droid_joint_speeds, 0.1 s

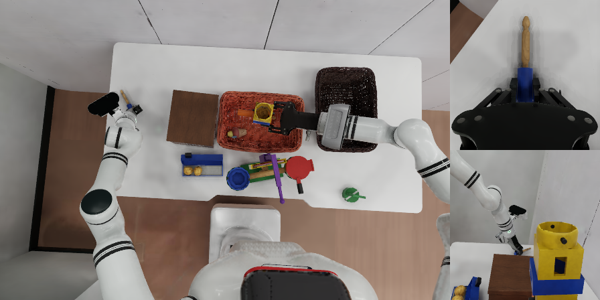R joints 48 81 48 62 143 -48 85, 430 4 259, 18 88 -43, 98 -13 14, 44. L joints -44 -88 -30 -26 -73 28 132, 484 484 17, 42 28 -86, 55 -83 0, 17. Camera 275 115 955, 8 1 -100, 5 -100 -1

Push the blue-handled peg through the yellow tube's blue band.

[0.00, 0.00, 0.00, 0.00, 0.00, 0.00, 0.00, 1.00, 0.03, 0.22, 0.19, -0.49, 0.30, 0.07, -0.62, 1.00]
